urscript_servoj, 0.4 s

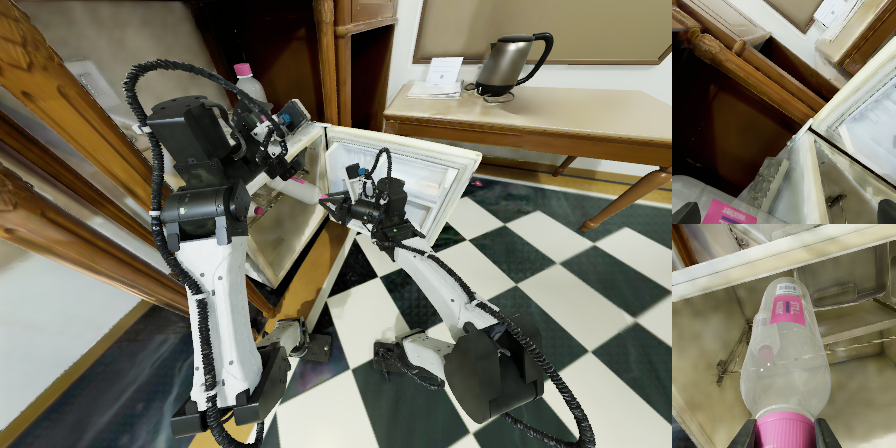R joints 23 72 58 13 -47 14, 301 93 374, 34 94 -1, 91 -33 -25, 29. L joints 14 64 104 -39 31 52, 287 152 568, 96 -28 1, -17 -59 -79, 94. Camera -91 -4 722, 65 12 -75, 12 -99 -6
servoj([0.3942, 1.2518, 1.0166, 0.2289, -0.8220, 0.2498]) # right
rq_move(175) # right
servoj([0.2448, 1.1230, 1.8179, -0.6824, 0.5377, 0.9075]) # left
rq_move(1) # left

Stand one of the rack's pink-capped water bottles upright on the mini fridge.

servoj([0.2402, 1.1098, 1.0561, -0.0365, -0.9726, 0.4635]) # right
rq_move(255) # right
servoj([0.2819, 1.0903, 1.7672, -0.6490, 0.7040, 1.1308]) # left
